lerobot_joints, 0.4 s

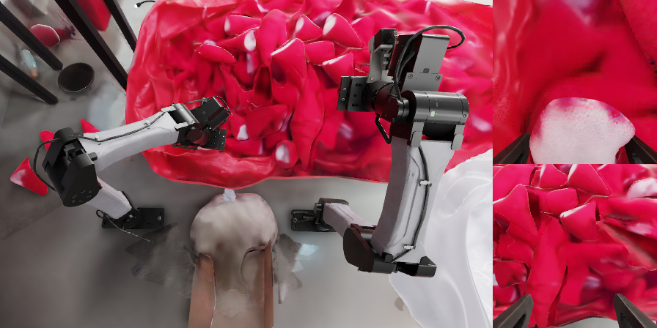R joints -4 65 100 -81 -2 -3, 249 -318 373, 69 -1 -73, 0 -100 0, 80. L joints -50 95 69 -51 -12 -43, 250 70 96, 30 -2 -95, -10 -99 -1, 92. Camera -102 -75 854, 33 2 -94, 2 -100 -1
{"right_j1.pos": -3.7, "right_j2.pos": 65.3, "right_j3.pos": 99.7, "right_j4.pos": -80.5, "right_j5.pos": -1.6, "right_j6.pos": -2.9, "right_grip.pos": 87, "left_j1.pos": -50.4, "left_j2.pos": 95.2, "left_j3.pos": 69.3, "left_j4.pos": -50.9, "left_j5.pos": -11.8, "left_j6.pos": -43.1, "left_grip.pos": 100}

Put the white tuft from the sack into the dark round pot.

{"right_j1.pos": -3.7, "right_j2.pos": 65.3, "right_j3.pos": 99.7, "right_j4.pos": -80.5, "right_j5.pos": -1.6, "right_j6.pos": -2.9, "right_grip.pos": 88, "left_j1.pos": -50.3, "left_j2.pos": 95.2, "left_j3.pos": 69.0, "left_j4.pos": -50.5, "left_j5.pos": -11.8, "left_j6.pos": -42.7, "left_grip.pos": 93}
